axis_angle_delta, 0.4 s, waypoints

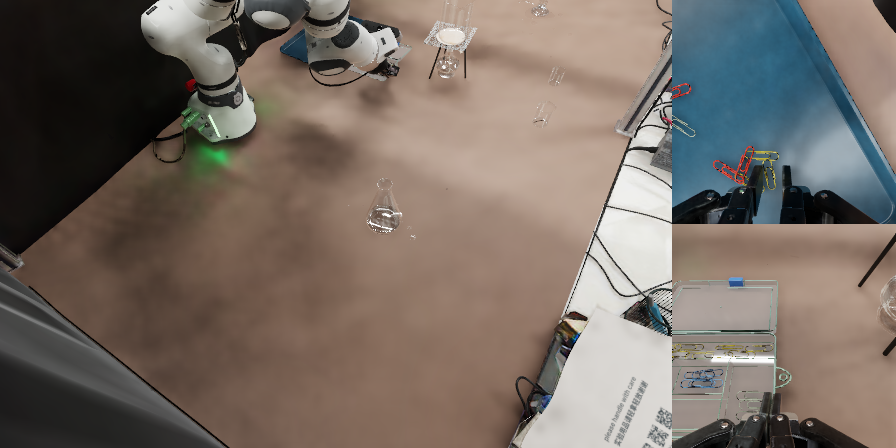R 286 -106 23, -1 65 -76, 100 1 0, 3. L -17 23 26, 0 1 -100, -81 59 0, 20. Camera 845 -1142 900, -36 44 -82, 83 55 -7

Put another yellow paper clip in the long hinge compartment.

right position: 0.0 0.0 0.0; gripper: 0.0
left position: 0.1 -0.2 -1.0; rotation: -0.96 0.13 0.24 0.3; gripper: 2.0
